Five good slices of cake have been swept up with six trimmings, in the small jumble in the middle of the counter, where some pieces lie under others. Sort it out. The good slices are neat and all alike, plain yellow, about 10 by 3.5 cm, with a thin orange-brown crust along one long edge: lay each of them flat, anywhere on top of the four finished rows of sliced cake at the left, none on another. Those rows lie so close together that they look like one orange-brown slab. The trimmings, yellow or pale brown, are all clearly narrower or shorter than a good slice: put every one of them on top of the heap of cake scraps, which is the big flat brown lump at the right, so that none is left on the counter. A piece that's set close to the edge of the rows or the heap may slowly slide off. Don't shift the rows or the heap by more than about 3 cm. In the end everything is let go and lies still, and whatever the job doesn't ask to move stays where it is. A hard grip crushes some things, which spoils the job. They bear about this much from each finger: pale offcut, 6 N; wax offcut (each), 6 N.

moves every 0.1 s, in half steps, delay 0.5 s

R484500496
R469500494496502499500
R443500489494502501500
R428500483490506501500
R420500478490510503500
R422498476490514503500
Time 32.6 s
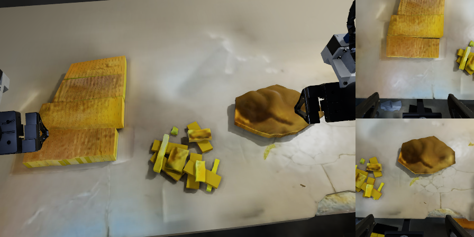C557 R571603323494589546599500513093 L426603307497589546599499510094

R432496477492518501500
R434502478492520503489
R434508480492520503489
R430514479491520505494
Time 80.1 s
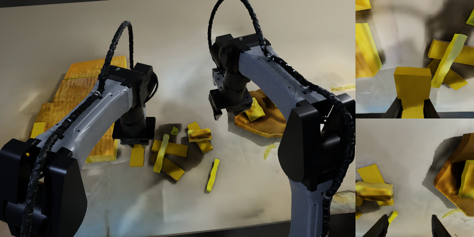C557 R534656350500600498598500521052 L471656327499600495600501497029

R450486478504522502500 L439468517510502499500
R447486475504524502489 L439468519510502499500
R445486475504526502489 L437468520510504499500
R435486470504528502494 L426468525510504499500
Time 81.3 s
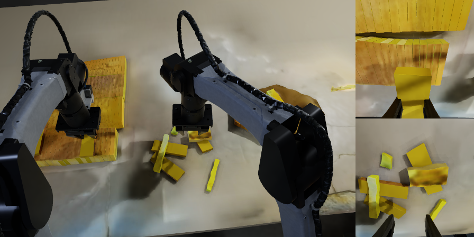C557 R508655337500600499600500496042 L437653333500600499600500505029

R454514480496516498500 L441490517
R460522483496514498500 L442494515
R469528492498516498500 L448496516502504500500
R469534494498514498500 L447498520
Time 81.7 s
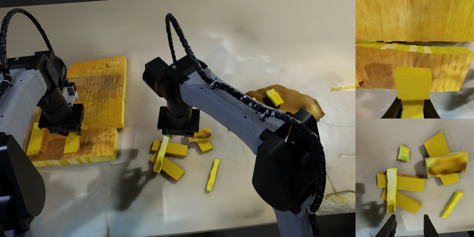C557 R499654333498600501599502489032 L426654336500600499600500507029

R472530496498512498500 L460498515
R476532501500508500500 L472504511
R481530506500506500500 L486508512
R485530510 L492512515
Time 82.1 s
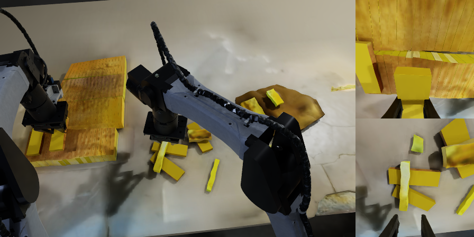C557 R492656329499600501599501484031 L415655339500600499600500508029

R489534507 L494512519504504501500
R491536505 L494510519
R494534503 L494510517
R496534501 L494508517506502501500
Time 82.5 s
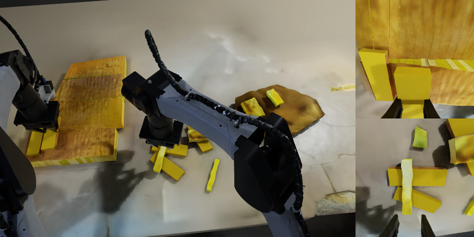C557 R489659329499600501598501480031 L409657340501600498600500509029

R496536501 L494506517506502501500
R496536501 L494508515506502501500
R496532501 L495506511
R498526500 L497504508
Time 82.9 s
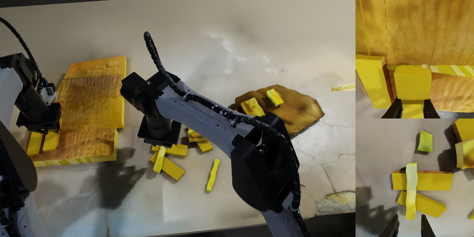C557 R488661330498600501598502480031 L409661341501600497600499508029

R498522498 L497500506
R500522498
R500522498
R498522498
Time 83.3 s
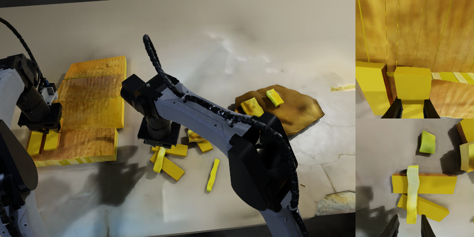C557 R488663330498600501598502480031 L408662342500600499600500508029

R498520498
R498520498
R498520498
R500520498
R500520498
R498520498
